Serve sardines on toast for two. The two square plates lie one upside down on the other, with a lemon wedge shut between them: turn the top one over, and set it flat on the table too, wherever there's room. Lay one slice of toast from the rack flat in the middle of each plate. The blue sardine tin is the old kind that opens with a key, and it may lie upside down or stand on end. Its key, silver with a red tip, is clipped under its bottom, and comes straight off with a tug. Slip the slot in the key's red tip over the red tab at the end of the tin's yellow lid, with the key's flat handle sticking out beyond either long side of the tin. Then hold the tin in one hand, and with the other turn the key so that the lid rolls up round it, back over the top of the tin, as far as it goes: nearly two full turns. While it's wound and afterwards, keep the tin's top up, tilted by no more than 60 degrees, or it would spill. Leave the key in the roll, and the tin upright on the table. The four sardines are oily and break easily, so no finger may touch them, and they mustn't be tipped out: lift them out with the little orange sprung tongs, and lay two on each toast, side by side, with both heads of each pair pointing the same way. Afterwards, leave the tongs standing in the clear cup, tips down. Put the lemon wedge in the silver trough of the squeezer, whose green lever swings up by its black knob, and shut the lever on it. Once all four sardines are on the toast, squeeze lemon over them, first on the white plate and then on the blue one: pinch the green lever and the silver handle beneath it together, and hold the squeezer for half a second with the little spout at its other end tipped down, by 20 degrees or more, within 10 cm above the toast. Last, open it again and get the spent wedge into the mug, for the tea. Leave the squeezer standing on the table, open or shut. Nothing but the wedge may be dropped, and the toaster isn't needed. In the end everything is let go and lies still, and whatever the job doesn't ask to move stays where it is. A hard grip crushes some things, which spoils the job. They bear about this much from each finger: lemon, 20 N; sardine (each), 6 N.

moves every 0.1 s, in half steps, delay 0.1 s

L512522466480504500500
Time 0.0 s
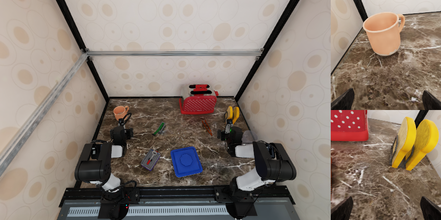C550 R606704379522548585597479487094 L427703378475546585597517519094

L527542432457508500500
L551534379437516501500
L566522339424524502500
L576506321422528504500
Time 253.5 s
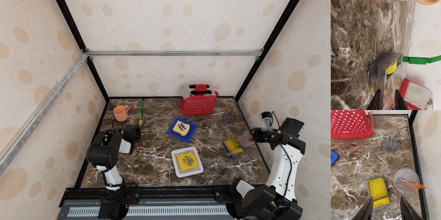C550 R619661349500571571600501499038 L453709387511548587506412547020

L500502498500500500479
L499502496500500500494
hold
hold
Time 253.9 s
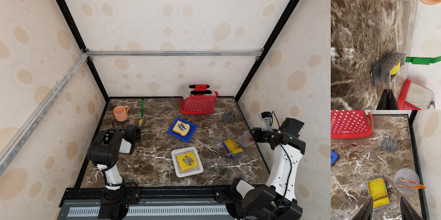C550 R619661349500571571600501499038 L453710387511548587506412548004

hold
hold
hold
hold
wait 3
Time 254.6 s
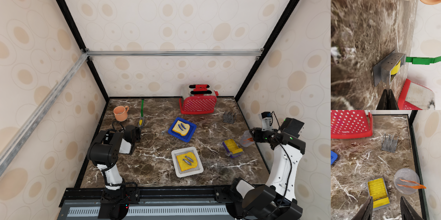C550 R619661349500571571600501499038 L453710386511548587506412548004

L500478502
L500458502
L502412511515500497497
L504368523531500496497
L504338535548500495497
L505326542554500494497
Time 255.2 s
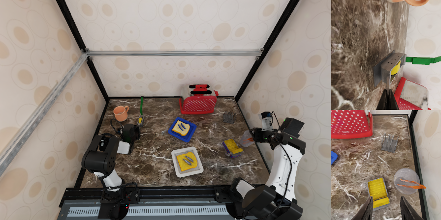C550 R619661349500571571600501499038 L453698386511542590505409541004

L473332550554498504497
L443334557552494514497
L392362555543486532497
L356390553532480547497
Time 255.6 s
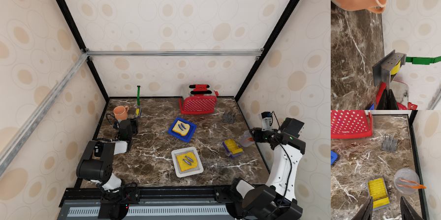C550 R619661349500571571600501499038 L446683392506526596507404526004

L339412548522478559497
L339424546517478564497
L375444538506490576497
L409462530498500589497
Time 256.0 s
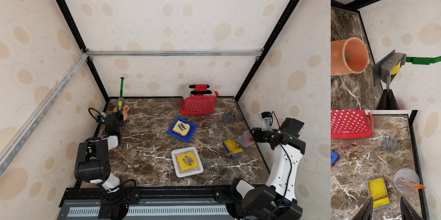C550 R619661349500571571600501499038 L418674398484519597530407523004

L454470520492512598497
L481468517491518602497
L493466515491522604497
L493464515491522606497
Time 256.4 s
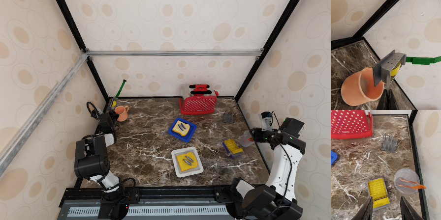C550 R619661349500571571600501499038 L413676398481520596567431528004

L491464515491520606497
L489466514491518606497
L491466515491518606497
L491466515491518606497
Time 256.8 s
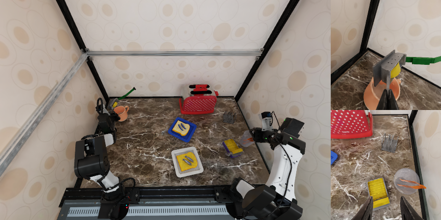C550 R619661349500571571600501499038 L412676398480520596593473525004

L493464515493518606497
L493462515493520606497
L495462515494518597497
L495460515496516589497
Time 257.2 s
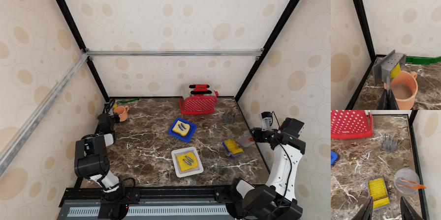C550 R619661349500571571600501499038 L412677398480520596597521516004

L497460516500514569497
L495460515503512551497
L495460515506508534497
L497460516511506520497
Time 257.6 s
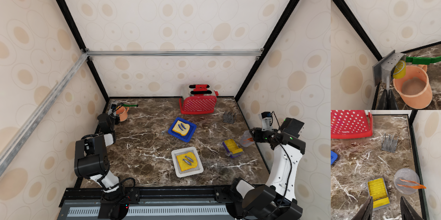C550 R619661349500571571600501499038 L411678398480520596588547509004

L497460516512504512497
L497460514513504508497
L496460513513504506497
L497462514511504504497
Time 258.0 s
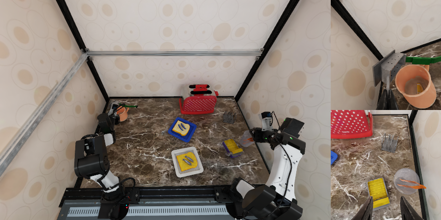C550 R619661349500571571600501499038 L411676399480518596586550508004

L498470510510502502497
L499484504506502501497
hold
L500504498
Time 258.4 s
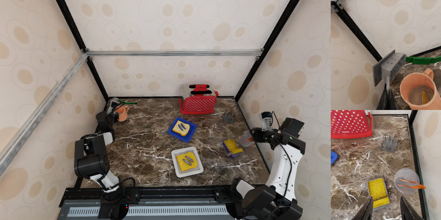C550 R619661349500571571600501499038 L411672400482513597585551509004

L500506498
L500506498
L500506498
L500506498
L500506498
L500506498
L500506498
L500506498
L500506498500498488497
L500506498502496476497
L502506498507494450497
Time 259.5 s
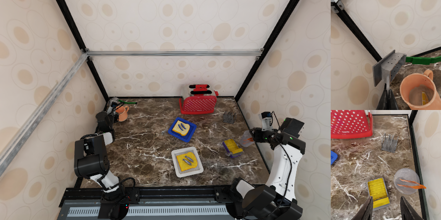C550 R619661349500571571600501499038 L411672400482513597587549510004

L504506499511492431497
L504506499514490415497
L504504499515488407497
L504504499516488403497
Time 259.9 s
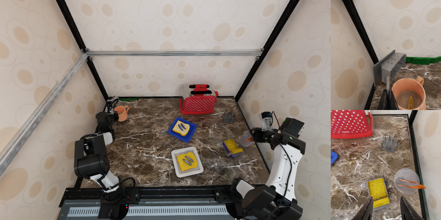C550 R619661349500571571600501499038 L411672400482513597597517516004

L504504499516488399497
L504504499516486399497
L504504499516486399497
L506504499516486399497
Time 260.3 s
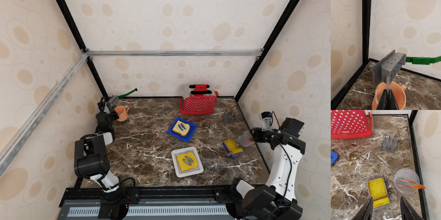C550 R619661349500571571600501499038 L411671400482513597593470521004

L510504500516488399497
L512504500516486399497
L514504501516486399497
L543526488500486400497
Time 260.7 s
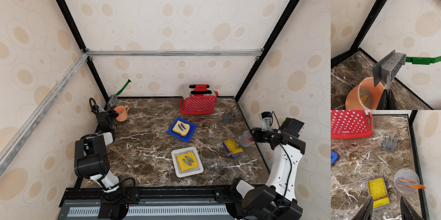C550 R619661349500571571600501499038 L412671401482514598568430522004

L570548472483488403497
L613556450465496414497
L636550434459502425497
L648526434463508436497
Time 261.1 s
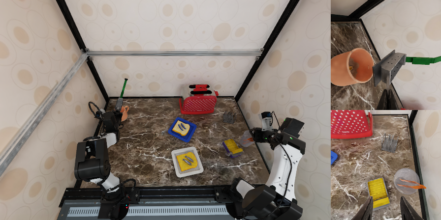C550 R619661349500571571600501499038 L428676397492530595533411531004

L648516438468510441497
L624542447473506448497
L597568457477504457497
L550598473487498471497
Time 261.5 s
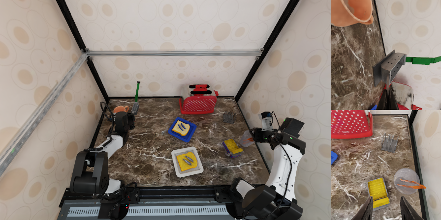C550 R619661349500571571600501499038 L451679389511540591513409539004

L518612489497494483497
L502610498501492492497
L500594502503494496497
L497554504506494499497
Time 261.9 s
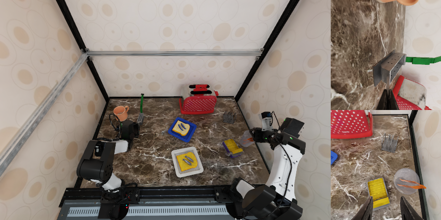C550 R619661349500571571600501499038 L453703385512550586507414550004

L497532506506496499497
L497506504508496499497
L497498504506496501497
L498496500504496501497
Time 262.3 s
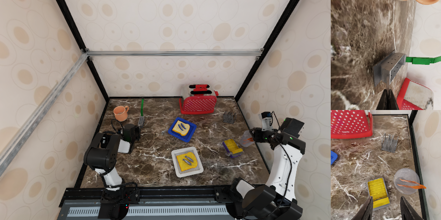C550 R619661349500571571600501499038 L453707386512549587506413548004

hold
L496502497
L496502497
L497504495
